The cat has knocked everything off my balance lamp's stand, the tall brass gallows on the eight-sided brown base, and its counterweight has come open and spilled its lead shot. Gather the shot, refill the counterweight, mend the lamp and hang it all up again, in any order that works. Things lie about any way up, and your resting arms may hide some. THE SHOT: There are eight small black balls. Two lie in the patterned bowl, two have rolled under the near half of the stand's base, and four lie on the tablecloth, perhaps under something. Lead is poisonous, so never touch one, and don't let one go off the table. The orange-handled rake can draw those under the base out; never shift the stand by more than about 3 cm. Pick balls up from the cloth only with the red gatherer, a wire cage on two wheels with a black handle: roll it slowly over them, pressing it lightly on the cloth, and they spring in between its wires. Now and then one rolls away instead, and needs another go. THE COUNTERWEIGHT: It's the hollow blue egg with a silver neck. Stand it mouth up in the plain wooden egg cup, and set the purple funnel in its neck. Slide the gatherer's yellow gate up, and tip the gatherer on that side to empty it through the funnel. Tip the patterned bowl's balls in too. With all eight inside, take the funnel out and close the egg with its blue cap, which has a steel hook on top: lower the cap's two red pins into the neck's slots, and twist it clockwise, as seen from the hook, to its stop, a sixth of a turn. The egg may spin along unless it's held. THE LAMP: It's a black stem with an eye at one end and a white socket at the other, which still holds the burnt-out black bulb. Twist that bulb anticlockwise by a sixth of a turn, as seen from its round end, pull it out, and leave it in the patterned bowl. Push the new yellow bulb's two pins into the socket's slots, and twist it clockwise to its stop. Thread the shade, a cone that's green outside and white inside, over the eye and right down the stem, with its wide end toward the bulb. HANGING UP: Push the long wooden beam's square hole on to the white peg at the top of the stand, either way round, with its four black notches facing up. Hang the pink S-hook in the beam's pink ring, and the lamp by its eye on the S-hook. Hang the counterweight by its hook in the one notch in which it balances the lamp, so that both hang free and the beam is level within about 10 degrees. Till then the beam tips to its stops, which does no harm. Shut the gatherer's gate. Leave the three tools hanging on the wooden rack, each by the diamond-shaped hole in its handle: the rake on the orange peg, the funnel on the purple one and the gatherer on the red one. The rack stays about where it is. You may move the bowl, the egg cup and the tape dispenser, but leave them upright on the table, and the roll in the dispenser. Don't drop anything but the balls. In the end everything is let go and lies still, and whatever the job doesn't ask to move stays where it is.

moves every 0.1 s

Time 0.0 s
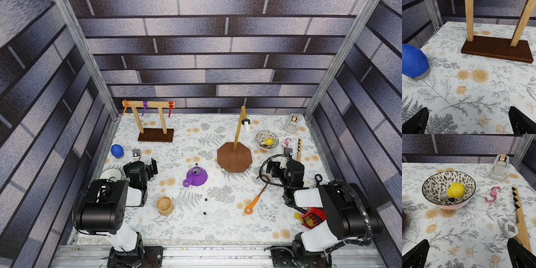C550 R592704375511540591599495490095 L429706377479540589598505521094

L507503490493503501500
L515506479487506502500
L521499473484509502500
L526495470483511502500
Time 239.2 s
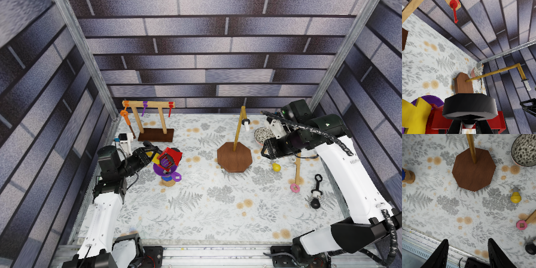C550 R559650349474591531594517530048 L456661362563523574550415483016

L496505501493505484490
L496505500493505484490
L495505501493504484490
L496505500493504483490
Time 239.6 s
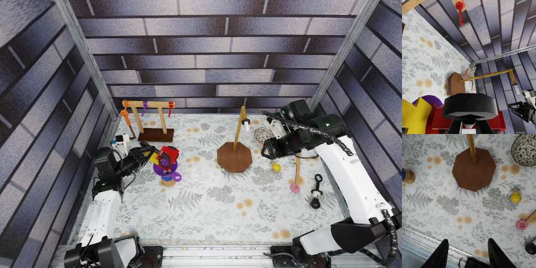C550 R559650349474591531594517530048 L453662364566517573538408488016

L496506500493504483490
L496506500493504483490
L495505501494504484490
L495504501494504484490
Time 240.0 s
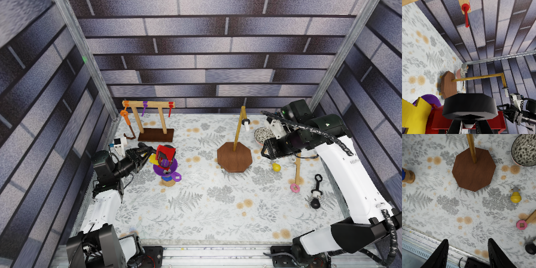C550 R559650349474591531594517530048 L451664364569511572523403492016

L495504500494504484490
L496503500493504484490
L496503500493503484490
L496502501493503484490
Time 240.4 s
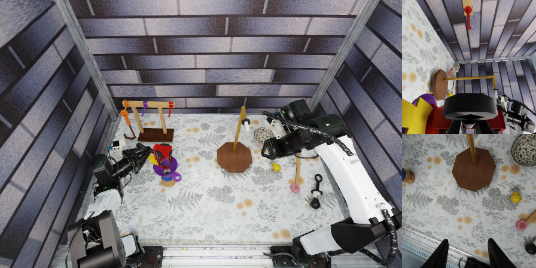C550 R559650349474591531594517530048 L449665365571504571509400497016

L495502501493502485490
L494503501493502486490
L494503500493501487490
L496504500494501490490
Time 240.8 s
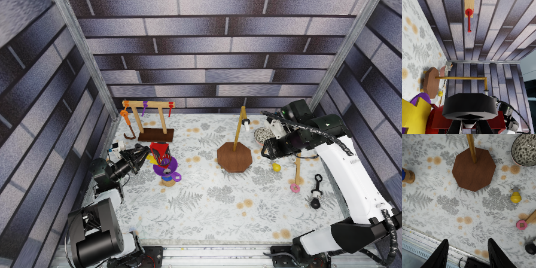C550 R559650349474591531594517530048 L447666366571498570497400501016

L498504500495501493490
L499504500496501496490
L499506501496501497490
L498509502495500497490
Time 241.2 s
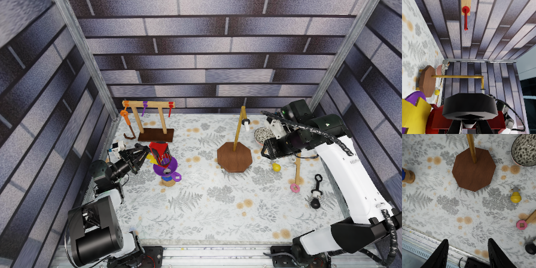C550 R559650349474591531594517530048 L447664365572496569494400500016

L498509502495500497490
L498509502495499498490
L499506501497500499490
L499504501
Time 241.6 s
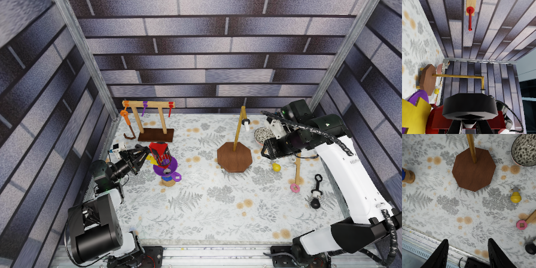C550 R559650349474591531594517530048 L447666365572497569493400503016

L499503501
L499502500
L500501500
hold
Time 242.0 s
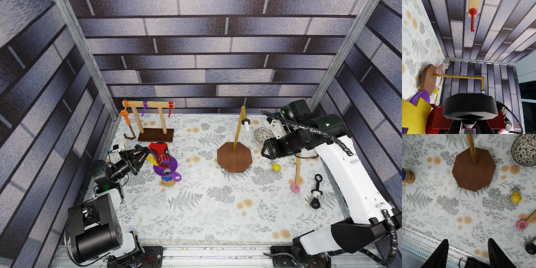C550 R559650349474591531594517530048 L447667365572498569492400505016

hold
hold
hold
R489501492499497504500 L503493500502499507490
R477503483497494509500 L506488499503499513490
